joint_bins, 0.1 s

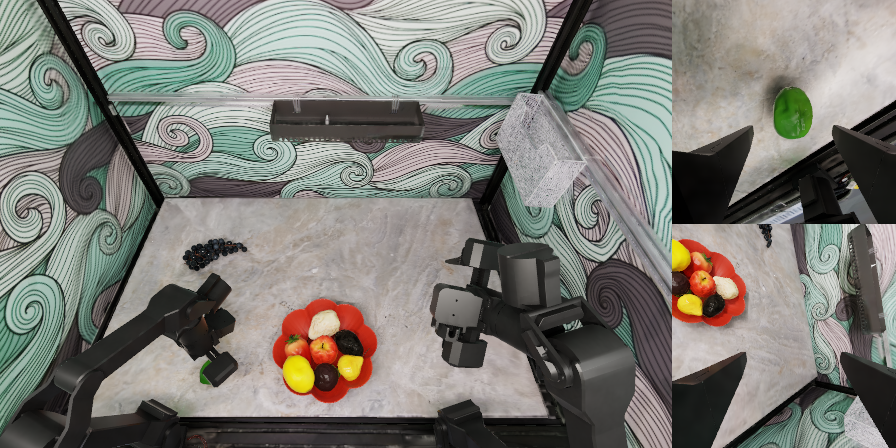R joints 16 51 94 -84 -5 -68, 164 -242 381, 70 29 -65, 71 -19 68, 86. L joints -23 73 47 -69 0 18, 153 238 75, -9 4 -100, -66 -75 3, 74. Camera -128 -56 894, 65 0 -76, -1 -100 0

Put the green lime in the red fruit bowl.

128 128 128 128 128 128 254 127 129 124 133 128 126 220
